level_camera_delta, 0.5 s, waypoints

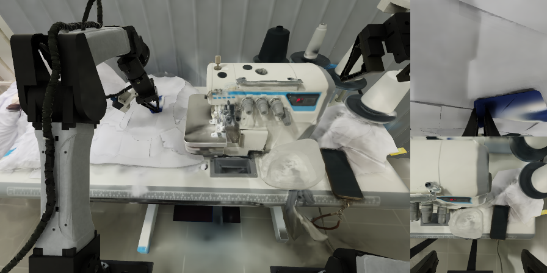R 281 161 275, 0 88 47, 100 1 -2, 93. L -180 410 498, 20 98 6, -28 0 96, 9. Camera 468, -1 75 66, 100 2 0

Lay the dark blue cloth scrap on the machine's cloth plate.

L509417491510513504495
